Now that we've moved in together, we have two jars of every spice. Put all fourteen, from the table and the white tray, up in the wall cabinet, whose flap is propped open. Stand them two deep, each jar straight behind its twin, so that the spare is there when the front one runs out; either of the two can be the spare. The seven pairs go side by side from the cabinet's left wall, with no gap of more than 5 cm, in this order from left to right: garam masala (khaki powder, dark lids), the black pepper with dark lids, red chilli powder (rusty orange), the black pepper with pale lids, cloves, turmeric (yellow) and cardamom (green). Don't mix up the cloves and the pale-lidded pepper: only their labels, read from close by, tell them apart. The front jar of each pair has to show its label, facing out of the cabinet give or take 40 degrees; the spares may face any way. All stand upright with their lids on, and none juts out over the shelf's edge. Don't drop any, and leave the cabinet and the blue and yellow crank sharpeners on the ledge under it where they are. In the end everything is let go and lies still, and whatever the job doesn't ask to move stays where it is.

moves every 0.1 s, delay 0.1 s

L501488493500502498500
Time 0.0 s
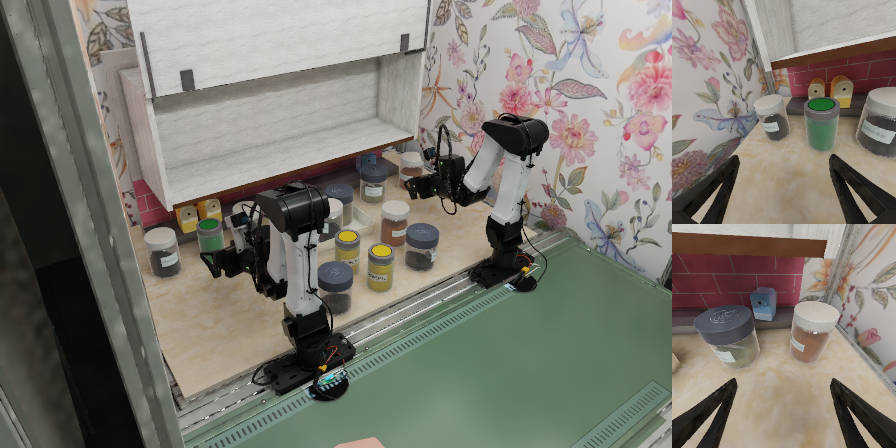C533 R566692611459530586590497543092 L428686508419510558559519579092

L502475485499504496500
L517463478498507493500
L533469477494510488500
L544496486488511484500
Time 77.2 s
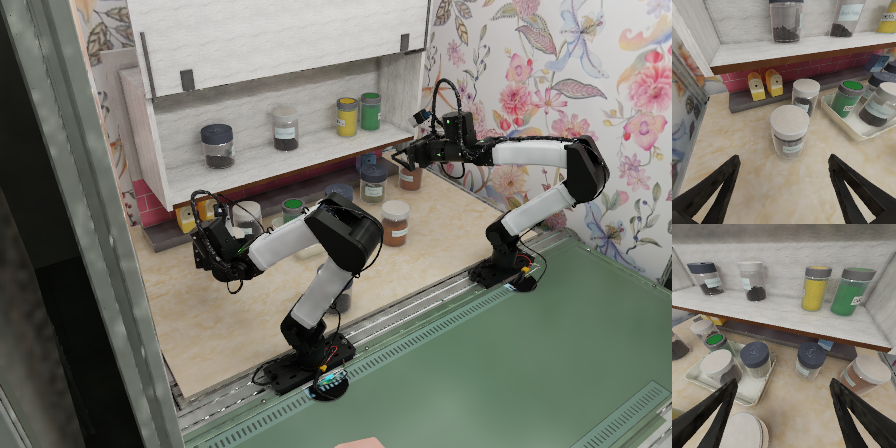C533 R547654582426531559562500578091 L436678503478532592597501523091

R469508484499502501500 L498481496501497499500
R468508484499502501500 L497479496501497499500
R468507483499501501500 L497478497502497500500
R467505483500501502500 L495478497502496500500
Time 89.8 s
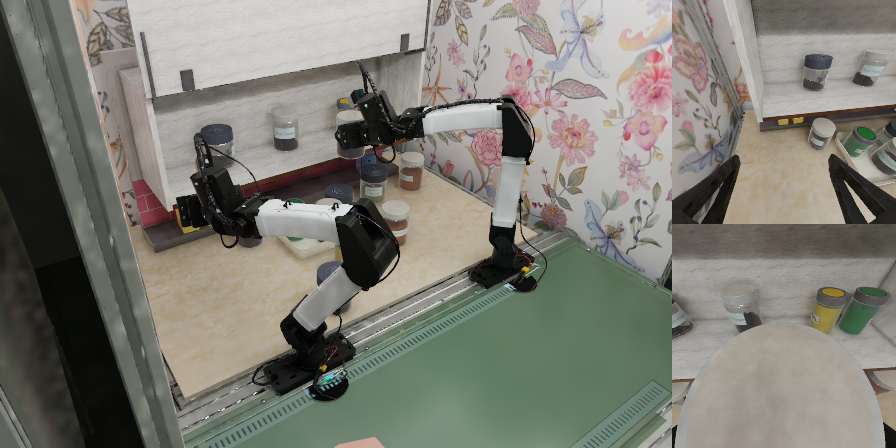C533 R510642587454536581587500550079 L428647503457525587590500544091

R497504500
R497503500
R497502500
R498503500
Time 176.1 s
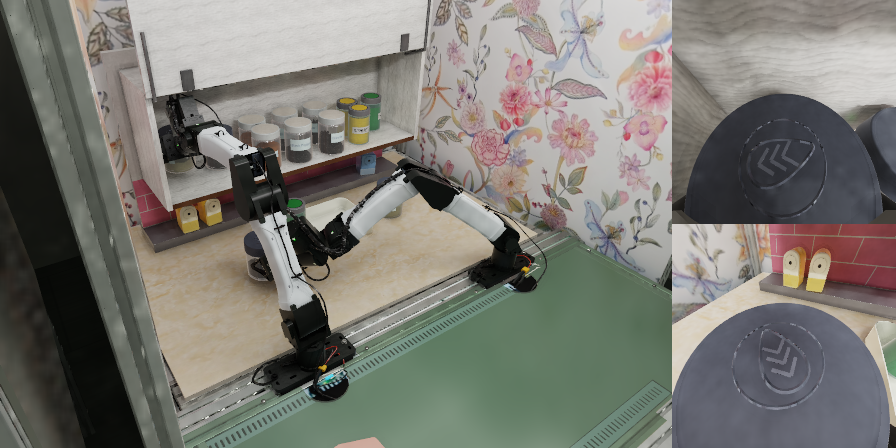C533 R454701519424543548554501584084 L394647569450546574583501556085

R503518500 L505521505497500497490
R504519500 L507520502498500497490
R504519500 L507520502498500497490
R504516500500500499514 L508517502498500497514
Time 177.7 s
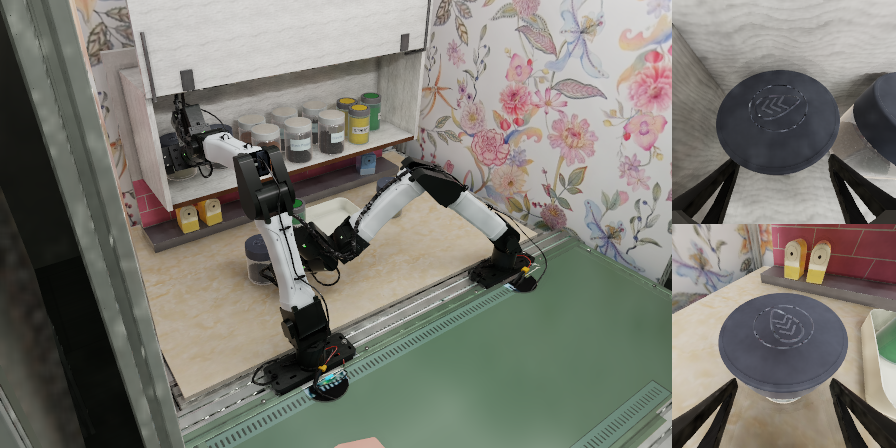C533 R461701514424545547553499585091 L400653562451550571583501556091

R523470496 L522493478503500502500
R521479501 L520498482
R518476504499501500500 L520497480
R518474506499500501500 L523495480503499502500
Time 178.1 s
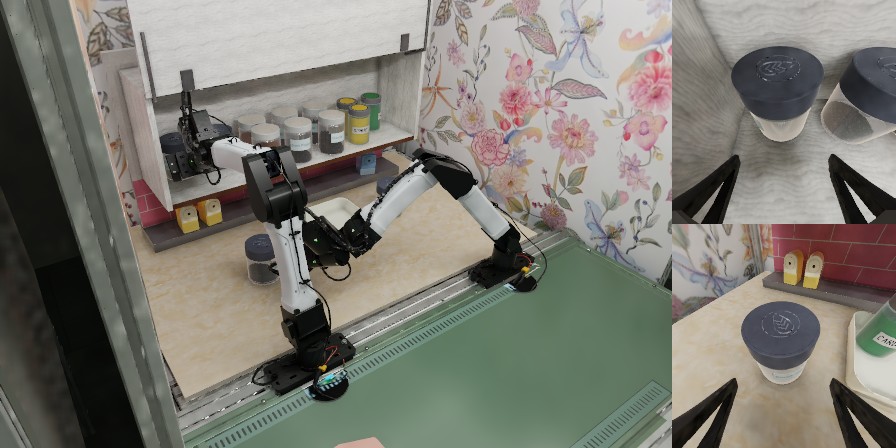C533 R467696512424544547553500585091 L406653555451550571583501556091

R521473508499499501500 L528501473
R520474512499499501495 L529502471502498501500
R518475515499499501495 L527502471503497501500
R517478517 L525505472502497501500
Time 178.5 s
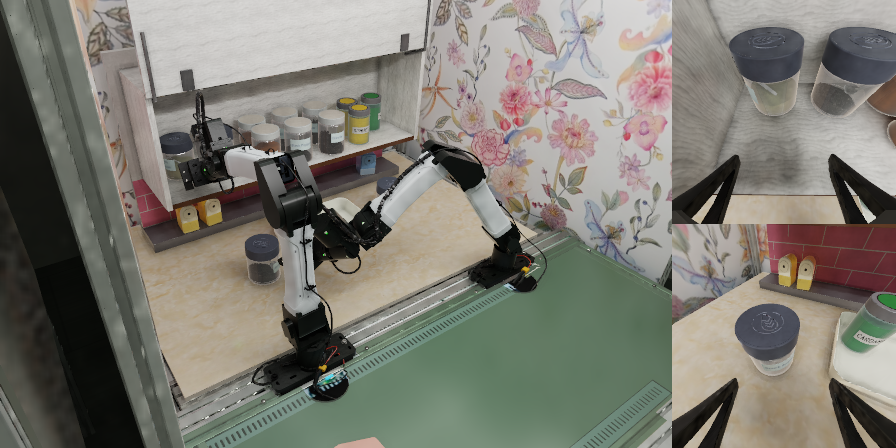C533 R474692514424545547553499585089 L416655546451550571583501556091

R515481518498498501500 L525509472502496501500
R514482519498497501500 L525511473501496501500
R512482518498497501500 L525512473501496500500
R512483518498496501500 L525512473501496500500
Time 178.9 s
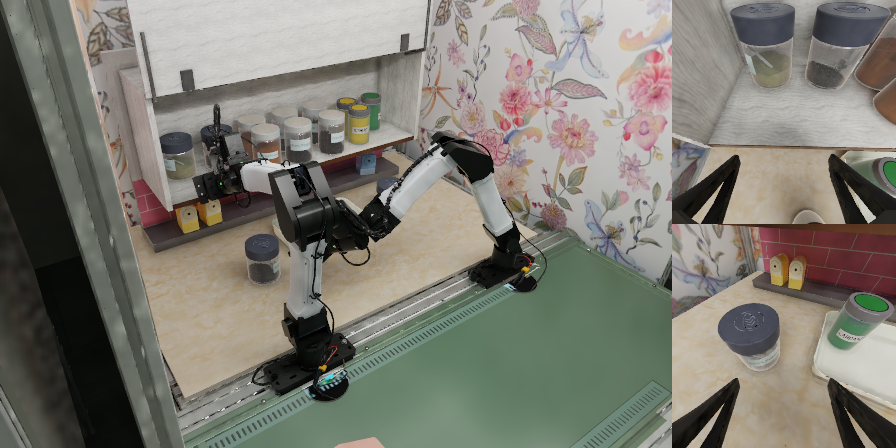C533 R479690520425547547553499585087 L426660537449550570581501558091

R511483518498496501500 L525513473501496500500
R511484519498496501500 L525514473501495500500
R509484520499496502500 L525516473501495500500
R509485521499495502500 L524517473501495500500
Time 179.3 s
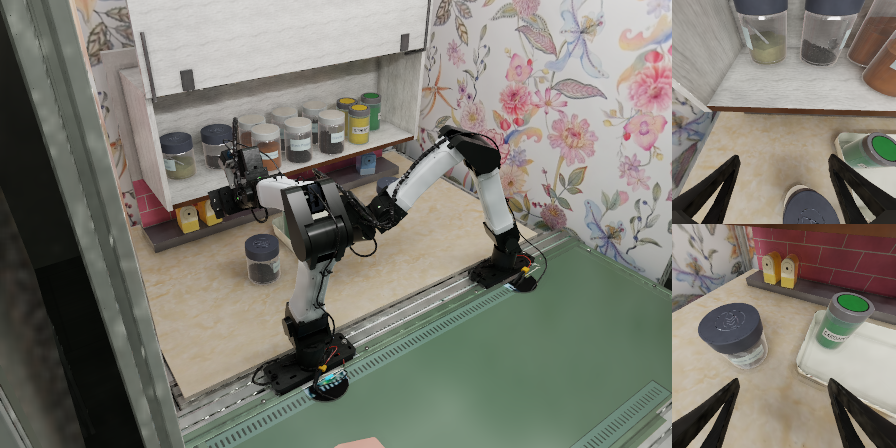C533 R484689526425548546552499585087 L436664528448550569580500560091

R509486521499495502500 L524517473501494500500
R508485522498495502500 L524518474500494500500
R507484522498495502500 L525518474500493500500
R506485521498495502500 L524520473500493500500
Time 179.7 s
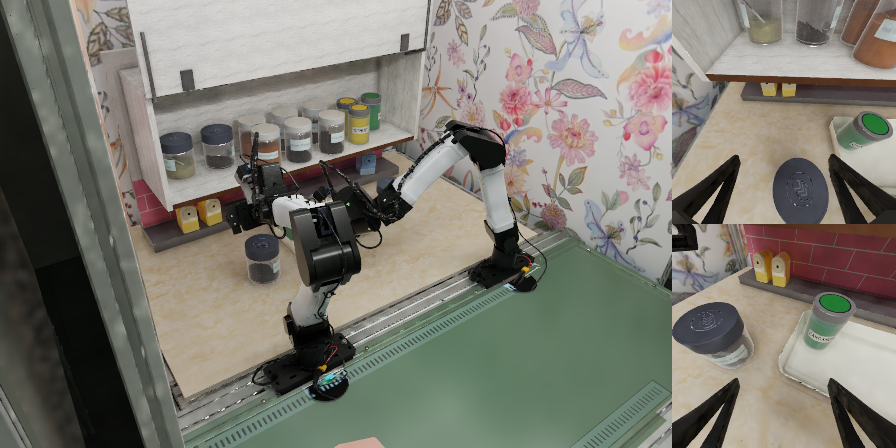C533 R487689534426550545551499586087 L447670521447549569579500561091

R507486521499495501500 L524523472499492499500
R507487521499494501500 L524526471498492499500
R507488521499494501500 L524527471497491499500
R507488521499494502500 L523528471496490499500
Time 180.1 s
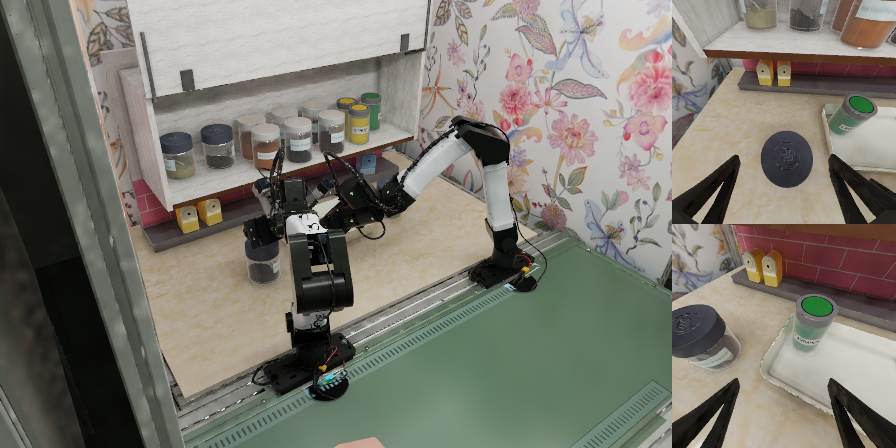C533 R490689542426551543550499587087 L458675514446547569578498562091

R505487519499494502500 L520527472496490500500
R504487516499494502500 L515525473496489500500
R503486512500495502500 L509522474496489501500
R501487506500495503500 L501515480496490501500
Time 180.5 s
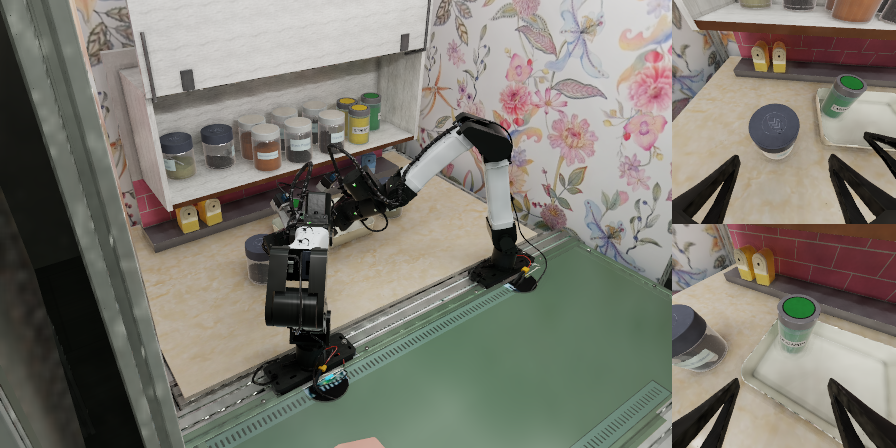C533 R492689549426553542549499587087 L469681509445548568577497564091

R501487505500495503500 L499514482496491502500
R501488505500496503500 L499513483496492502500
R502487507500497503500 L502514484496494502500
R502486506500497503500 L501514485495494502500
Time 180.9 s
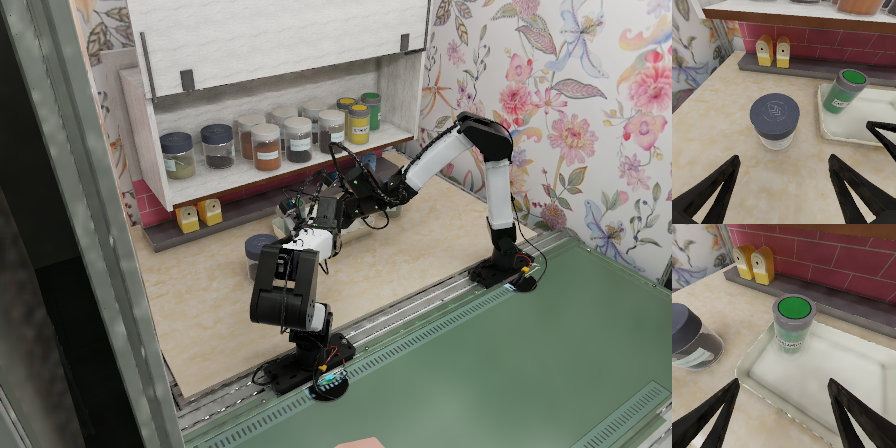C533 R493689551425553540547499588087 L472683506443548566574496567091

R501486506500497503500 L499513485495494503500
R501486505500497503500 L499512486495494503500
R501486505500497503500 L498512486495494503500
R501487505500497503500 L498512486495495504500
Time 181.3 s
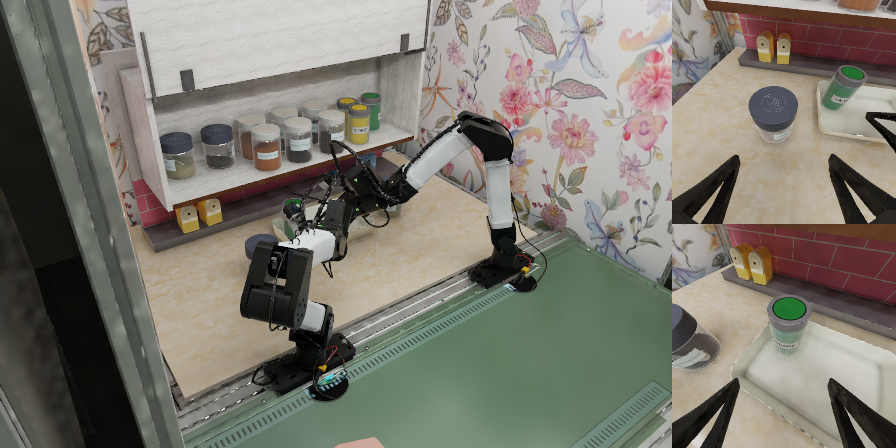C533 R493689553425553540547499588087 L474684505442549565573495568091

R501486504500497503500 L496509488496495504500
R501487503500497503500 L494508490496496504500
R501486501500497503500 L492507491495496504500
R500486500500497503500 L492507491495497504500
